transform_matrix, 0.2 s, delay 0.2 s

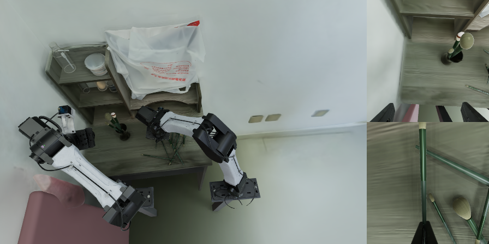R 269 96 43, 19 17 -97, -13 -97 -20, 3. L 186 341 274, 56 5 -83, 9 -100 0, 78. Camera -152 -14 965, 47 -2 -88, -8 -100 -2
right matrix: 0.972 -0.133 0.192 0.269 -0.166 -0.971 0.170 0.096 0.164 -0.197 -0.967 0.043; gripper: 0.003
left matrix: 0.823 0.088 0.561 0.186 0.073 -0.996 0.050 0.341 0.564 0.000 -0.826 0.274; gripper: 0.078

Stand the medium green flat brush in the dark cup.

right matrix: 1.000 -0.003 -0.007 0.269 -0.001 -0.975 0.223 0.125 -0.008 -0.223 -0.975 0.036; gripper: 0.000
left matrix: 0.823 0.088 0.561 0.185 0.073 -0.996 0.050 0.341 0.563 -0.001 -0.827 0.273
